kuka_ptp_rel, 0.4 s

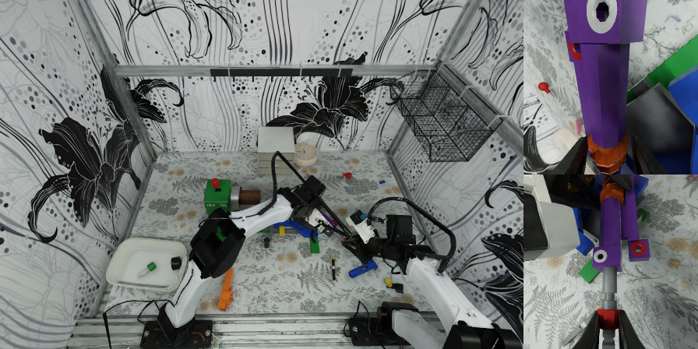R joints -4 57 28 -30 -36 -29, 237 -228 99, 47 54 -69, 62 -77 -18, 19. L joints -50 126 104 -34 1 90, 358 -127 97, 37 -42 -83, -51 65 -56, 40. Camera -125 60 884, 64 -1 -77, -1 -100 0

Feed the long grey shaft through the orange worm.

R: GRIP(4.2)
L: PTP_REL {A1 -0.04, A2 -4.13, A3 -2.03, A4 -2.11, A5 0.06, A6 0.04}
L: GRIP(38.3)
